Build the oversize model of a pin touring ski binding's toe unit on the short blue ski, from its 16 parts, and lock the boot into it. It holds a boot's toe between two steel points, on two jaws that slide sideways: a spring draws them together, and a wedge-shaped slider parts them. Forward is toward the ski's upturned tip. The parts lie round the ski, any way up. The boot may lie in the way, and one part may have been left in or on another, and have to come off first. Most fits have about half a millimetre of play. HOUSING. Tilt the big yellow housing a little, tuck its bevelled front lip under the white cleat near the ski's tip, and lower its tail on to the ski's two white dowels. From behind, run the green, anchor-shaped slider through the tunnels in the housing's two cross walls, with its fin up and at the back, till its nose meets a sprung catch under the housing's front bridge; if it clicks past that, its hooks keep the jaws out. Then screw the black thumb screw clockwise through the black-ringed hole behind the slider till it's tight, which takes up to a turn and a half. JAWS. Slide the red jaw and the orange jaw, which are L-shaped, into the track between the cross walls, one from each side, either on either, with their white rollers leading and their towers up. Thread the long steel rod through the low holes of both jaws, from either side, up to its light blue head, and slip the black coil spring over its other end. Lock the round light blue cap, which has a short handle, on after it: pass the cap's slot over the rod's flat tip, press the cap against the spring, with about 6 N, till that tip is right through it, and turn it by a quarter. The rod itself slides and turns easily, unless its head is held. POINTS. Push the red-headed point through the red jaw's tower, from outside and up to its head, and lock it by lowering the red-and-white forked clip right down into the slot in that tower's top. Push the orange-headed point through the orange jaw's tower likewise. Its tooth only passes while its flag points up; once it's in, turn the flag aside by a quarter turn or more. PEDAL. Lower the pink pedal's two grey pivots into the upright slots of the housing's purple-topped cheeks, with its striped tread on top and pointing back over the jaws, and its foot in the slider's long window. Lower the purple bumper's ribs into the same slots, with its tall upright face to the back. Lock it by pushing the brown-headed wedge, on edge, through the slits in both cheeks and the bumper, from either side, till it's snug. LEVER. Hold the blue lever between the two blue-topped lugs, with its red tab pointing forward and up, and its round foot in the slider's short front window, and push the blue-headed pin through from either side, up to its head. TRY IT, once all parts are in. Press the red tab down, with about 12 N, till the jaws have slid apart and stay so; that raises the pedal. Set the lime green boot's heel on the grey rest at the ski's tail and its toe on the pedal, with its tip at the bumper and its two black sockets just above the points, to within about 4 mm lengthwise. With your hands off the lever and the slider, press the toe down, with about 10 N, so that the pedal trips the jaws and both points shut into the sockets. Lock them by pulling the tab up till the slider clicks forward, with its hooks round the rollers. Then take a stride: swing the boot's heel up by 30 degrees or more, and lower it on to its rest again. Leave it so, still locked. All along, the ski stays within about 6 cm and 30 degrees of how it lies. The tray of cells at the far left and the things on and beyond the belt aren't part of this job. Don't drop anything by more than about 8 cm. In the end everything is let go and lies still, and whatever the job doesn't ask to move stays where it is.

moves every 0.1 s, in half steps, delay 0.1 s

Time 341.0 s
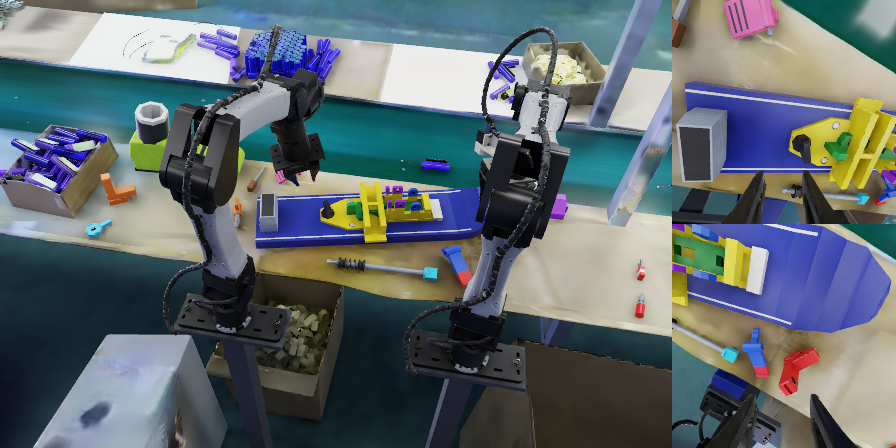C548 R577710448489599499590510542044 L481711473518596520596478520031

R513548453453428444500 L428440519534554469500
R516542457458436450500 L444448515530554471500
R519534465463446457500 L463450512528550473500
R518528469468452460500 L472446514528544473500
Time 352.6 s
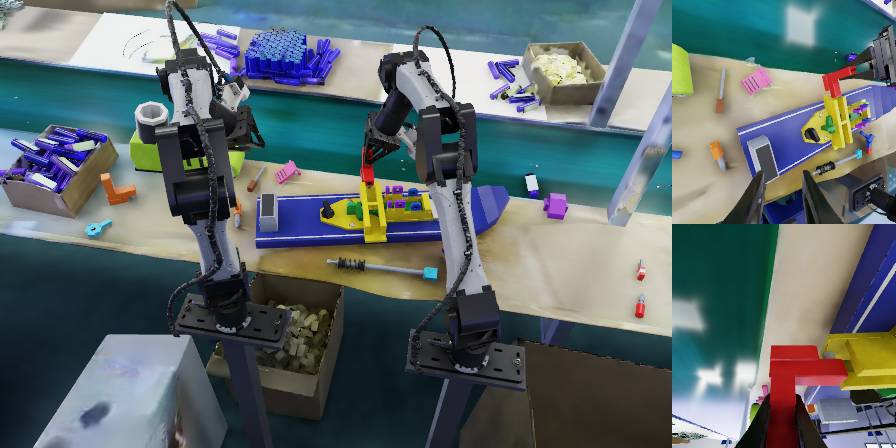C548 R519726498459591493506495400018 L463697478549581531587454481032

R504486501507498507490
R506486501507498505490
R506486501507498503490
R508486501507498503490
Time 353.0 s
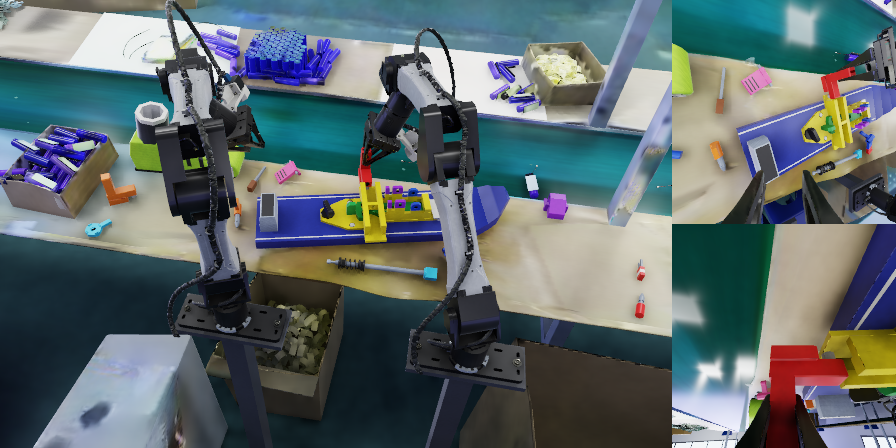C548 R519726498456590494507496400018 L463697478549581531587454481032

R508486501506498501490
R508486501
R509488503
R507488503
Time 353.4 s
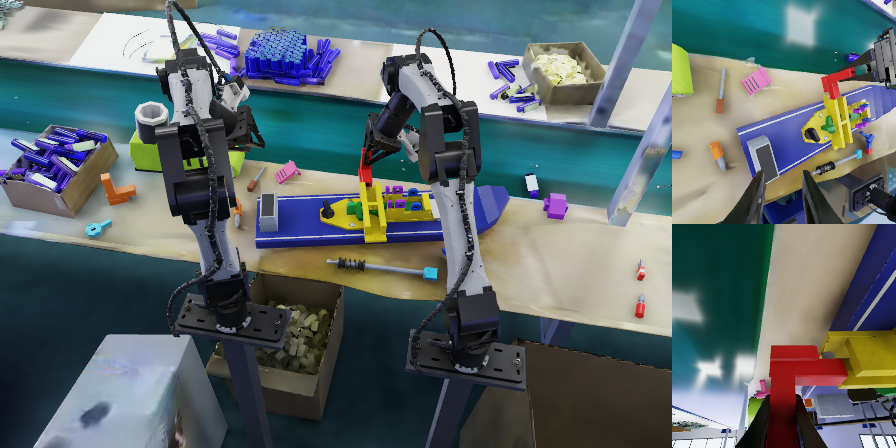C548 R519726497456590494507497400018 L463697478549581531587454481032

R505488505
R503488504
R500490502
R500494502
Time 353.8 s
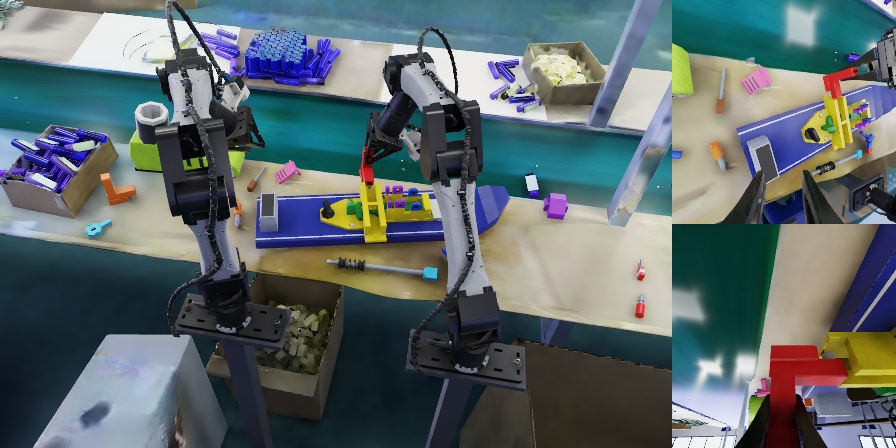C548 R520725498456590496508499400018 L463697478549581531587454481032

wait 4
R505500503500504500490
R504500501
R504500499
R501500496
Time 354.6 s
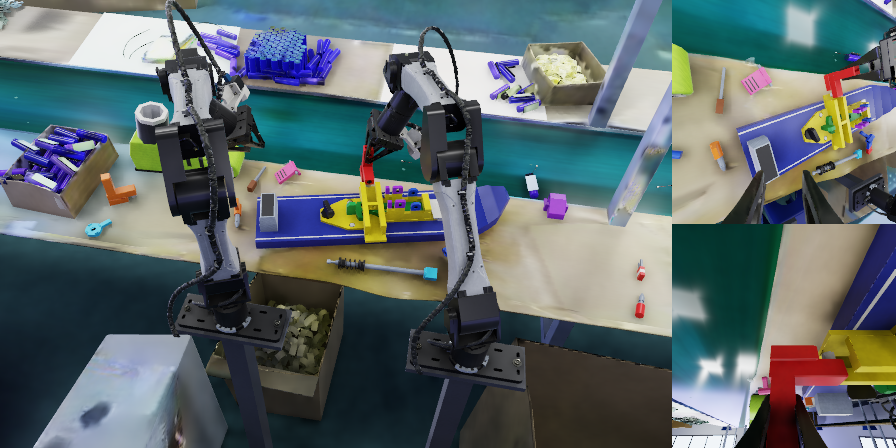C548 R520724498456590497507500400018 L463697478549581531587454481032

R503500491
R501502492
R501502492
R501504494
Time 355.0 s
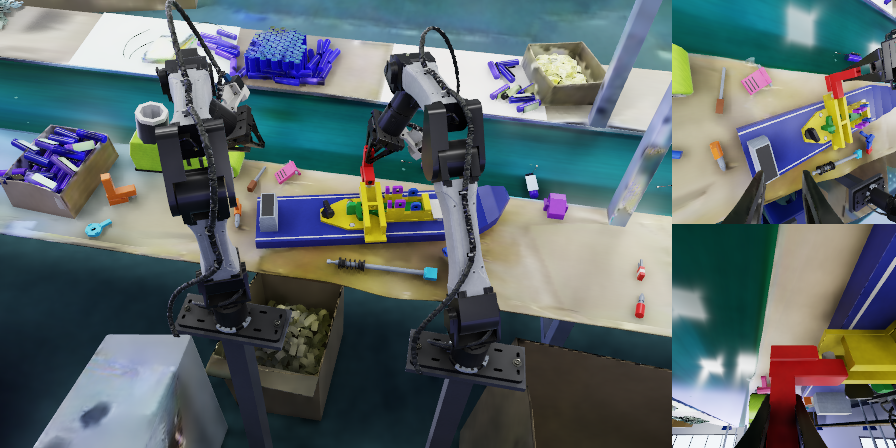C548 R520724497456590497507500400018 L463697478549581531587454481032

R501504492
R501504492
R500502490
R500504488
